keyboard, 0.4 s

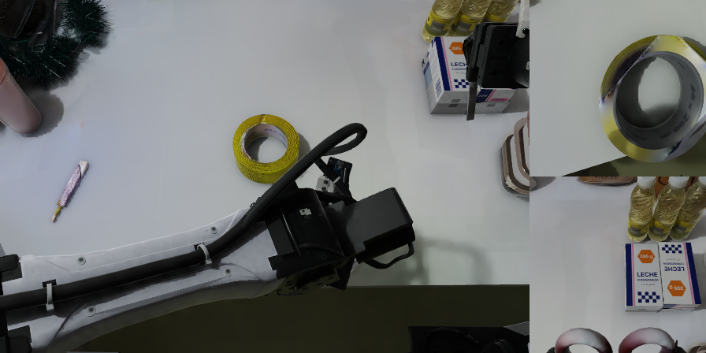R 275 431 365, 1 66 75, 100 -1 -1, 60. L 54 594 157, 11 95 29, 94 -1 -34, 61. Camera 699, -2 91 41, 100 2 0

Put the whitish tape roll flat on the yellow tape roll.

R> x41 L> d3 f26 w14 e1
